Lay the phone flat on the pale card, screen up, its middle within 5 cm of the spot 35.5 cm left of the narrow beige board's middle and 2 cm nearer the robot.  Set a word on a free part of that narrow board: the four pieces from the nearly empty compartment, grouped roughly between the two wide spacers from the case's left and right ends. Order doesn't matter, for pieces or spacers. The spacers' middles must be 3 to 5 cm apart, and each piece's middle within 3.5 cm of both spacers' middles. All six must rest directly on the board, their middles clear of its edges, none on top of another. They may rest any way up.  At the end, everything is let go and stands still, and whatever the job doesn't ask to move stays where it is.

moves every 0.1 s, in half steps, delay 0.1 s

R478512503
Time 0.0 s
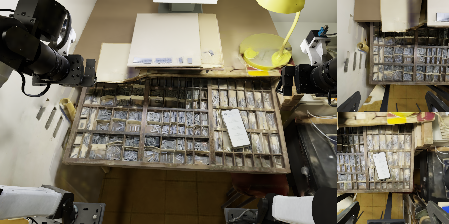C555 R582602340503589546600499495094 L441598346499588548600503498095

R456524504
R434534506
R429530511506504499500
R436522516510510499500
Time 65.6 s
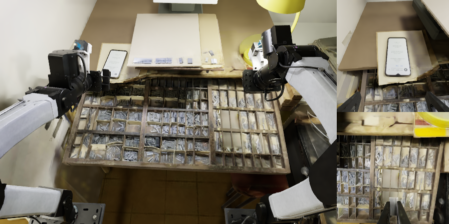C555 R564627366501588548600498502011 L439626381506551586599504491094

R437368462512514500500 L502496502
R445380467512514498500 L502496502
R460416499508514499500 L502496502
R469448528504514498500 L502496502
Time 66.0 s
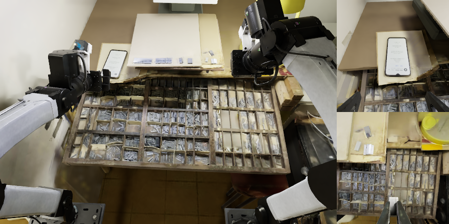C555 R549605365500584555600499502011 L439626381506551586599504490094

R487472528502512498500
R493486537502510498500
R493486543506508499500
R491476543508506501500
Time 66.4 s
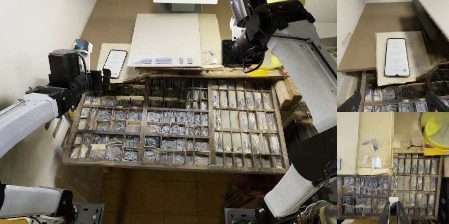C555 R547607372503586552600497499011 L439625381507550586599504490094

R492486545510506501500
R493488541510506501500
R496482531512506502500
R496478533514506502500
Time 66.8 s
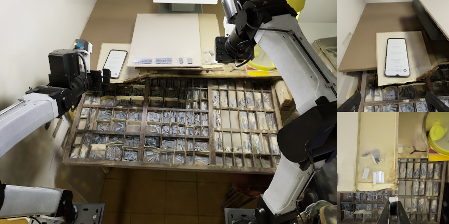C555 R544611380504587550600496499011 L439625381506550586599504490094

R496476531515506504500
R496474531515504504500
R497472525515504504500
R499472520515504504500
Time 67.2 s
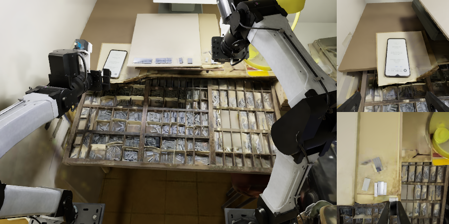C555 R543614384504587549600496499011 L439625381506550586599504490094

R498468518515504504500
R499468520515504504500
R499472520514504502500
R499472520514504502500
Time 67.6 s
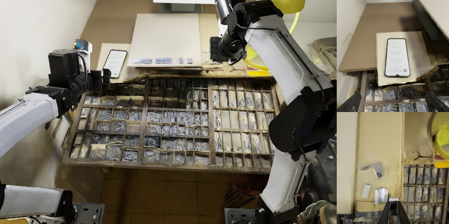C555 R543616386504587550600496499011 L439625381506550586599504490094

R499470520514504502500
R500466516514504502500
R502464512514504502500
R503460508514504502500
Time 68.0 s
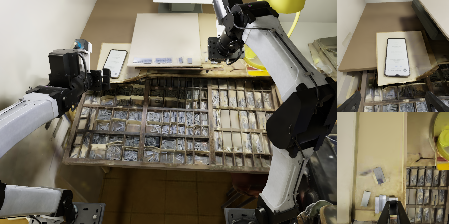C555 R542618388504587550600496499011 L439625381506550586599504490094

R503458506514504502500
R503458506512504502500
R503460506512504502500
R504460503512504502500
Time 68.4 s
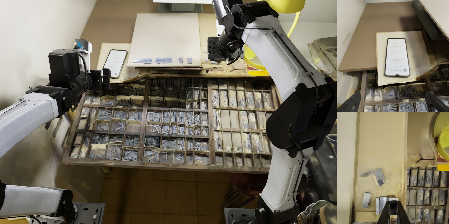C555 R542617389504586551600496499011 L439625381506550586599504490094

R504464501512504502500
R504464501510504503500
R504464501510504503500
R504464499510504503500
R504464499510504503500
R504464499510504503500
R504464499510504503500
R504464499510504503500
R504464499510504503500
R504468499510504501500
R504472498508504501500
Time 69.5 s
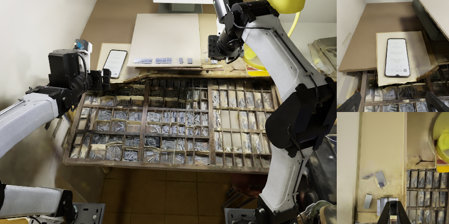C555 R542616389504586552600497498011 L439625381506550586599504490094

R504474498508502501500
R502476498508502501500
R502476498508500501500
R502476498506500501500
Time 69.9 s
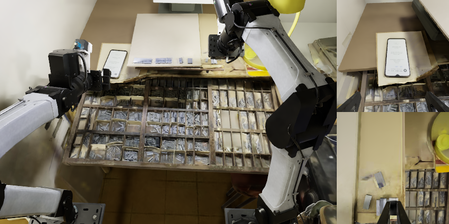C555 R542616390504585552600497497011 L439625381506550586599504490094

R501478496506500501500
R501480496
R501482496
R501480496
R501480496
R501480496
R501482496
R501482496
R501482496
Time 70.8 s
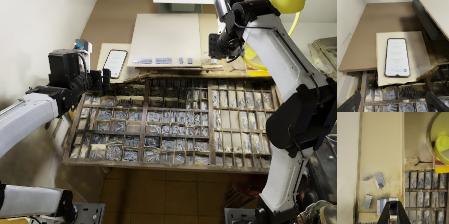C555 R542615390504585553600497497011 L439625381506550586599504490094

R501486496
R501488496
R501488496
R501488496
R502490498
R502490498
R502490498
R502490498
R502490498
R502490498
R502492498
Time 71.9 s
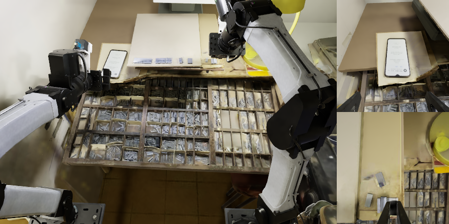C555 R542614389504584554600497497011 L439625381506550586599504490094

R500494498
hold
hold
R500504500
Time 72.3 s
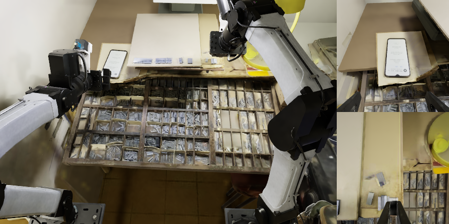C555 R542612389504583555600498497011 L439625381506550586599504490094

R500506500
R500506500
R500506500
R504514498
R506522497
R509528495
R512526496
R506518499
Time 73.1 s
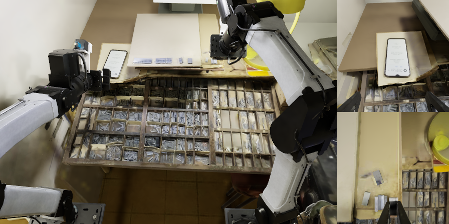C555 R544616388505584554600497496011 L439625381506550586599504490094

R502508502
R498502502
R498504500
R498504498498498500514
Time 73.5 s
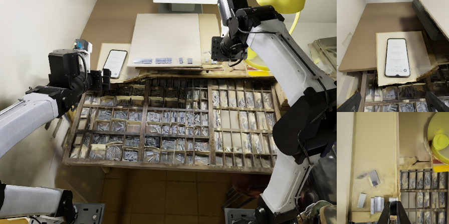C555 R544616389504583555600498495011 L439625381506550586599504490094

R498506498498498500507
R498506498
R498506498
R498506498
